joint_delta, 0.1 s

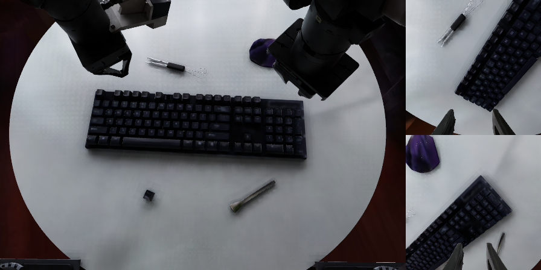R joints 31 100 90 -74 8 77, 304 -154 162, 15 -8 -98, -72 -69 -6, 28. L joints -26 107 98 -71 2 35, 348 137 159, 13 -9 -99, -87 -49 -7, 44. Camera 59 -8 549, 38 0 -93, 1 -100 0

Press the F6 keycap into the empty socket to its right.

R521552520510478602494 L472571552493494564495
